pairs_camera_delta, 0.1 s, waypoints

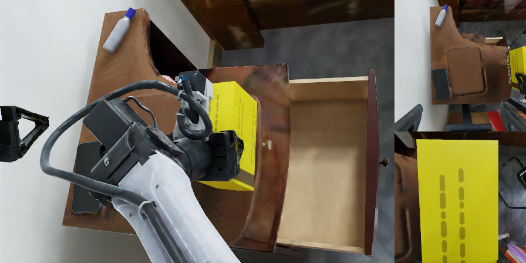R 38 24 649, 49 -13 86, 86 -5 -50, 50. L -247 -12 574, 43 -19 88, 90 4 -43, 92. Camera 1196, -39 -29 -87

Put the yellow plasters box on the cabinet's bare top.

R: position x=-40 y=+15 z=+30 rotation rx=-2.4 ry=-3.0 rz=+3.9 grip=-5 | L: position x=+0 y=+0 z=+0 rotation rx=+0.1 ry=+0.0 rz=-0.1
